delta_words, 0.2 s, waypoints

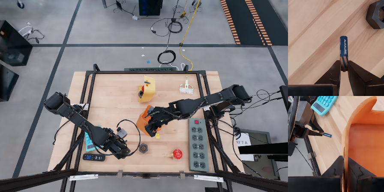R 7 722 139, -66 72 -19, 42 57 71, 2. L -144 821 55, 23 97 -3, 70 -18 -69, 9. Camera 924, -1 91 41, 100 1 0

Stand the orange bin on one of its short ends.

R left 21 up 13 away 1 tipnear 8 cw 6 tipleft 4 close 2 L left 2 up 6 away 10 tipaway 7 cw 2 tipright 7 close 9
